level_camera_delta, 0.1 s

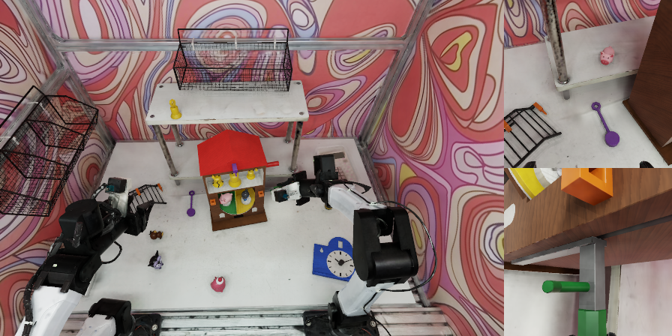R 95 745 517, -71 57 41, -15 -69 70, 14. L -310 620 382, 23 42 88, 97 0 -25, 55. Camera 873, 0 78 63, 100 1 0

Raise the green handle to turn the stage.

R499488500502500501495 L500500500500500500501
